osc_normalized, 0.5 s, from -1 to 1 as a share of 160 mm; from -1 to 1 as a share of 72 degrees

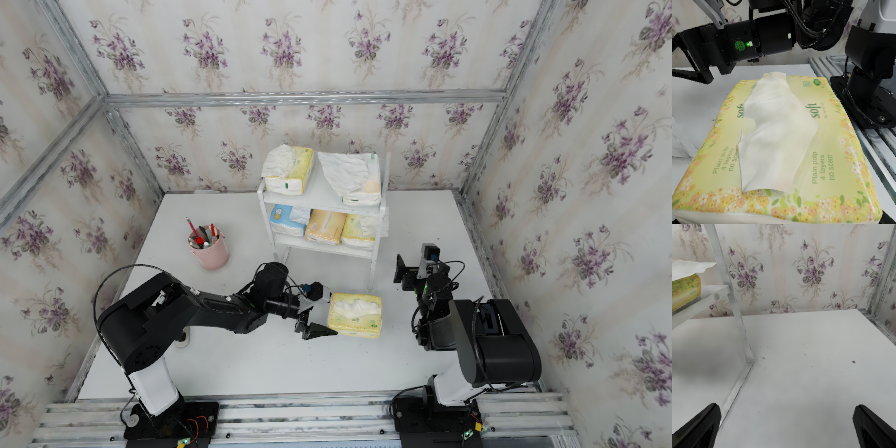R 363 -301 120, 98 1 -18, -1 -100 -7, 93. L 205 -70 108, -13 -95 -27, -99 12 2, 81. Camera -133 -61 870, 64 -2 -77, -2 -100 1

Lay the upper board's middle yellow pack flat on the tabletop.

[0.000, 0.000, 0.000, 0.000, 0.000, 0.000, -1.00, -0.022, 0.019, -0.420, 0.029, 0.031, -0.004, -0.61]
